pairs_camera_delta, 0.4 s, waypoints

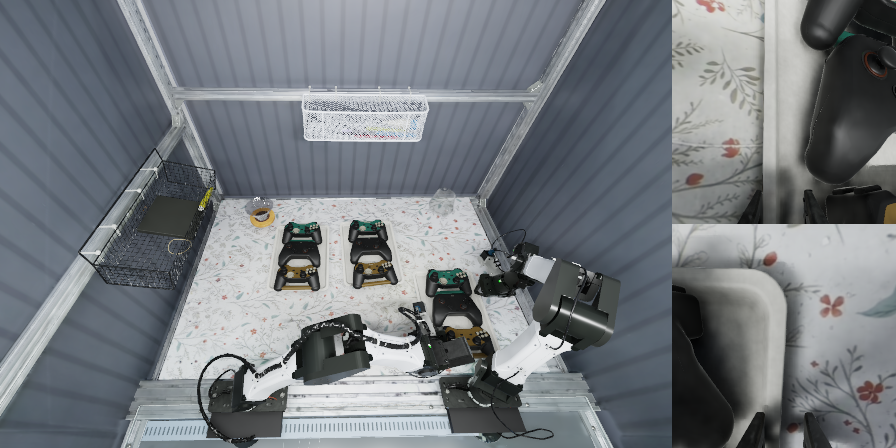R 485 223 919, -19 43 88, 98 7 17, 23. L 280 327 827, 32 -2 95, 91 -26 -32, 24. Camera 867, 0 -64 -77

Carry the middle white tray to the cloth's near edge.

R: position x=-4 y=-16 z=-51 rotation rx=-4.5 ry=-1.0 rz=+3.2 grip=+1 | L: position x=-32 y=-3 z=-50 rotation rx=-1.0 ry=-2.2 rz=+1.2 grip=-1
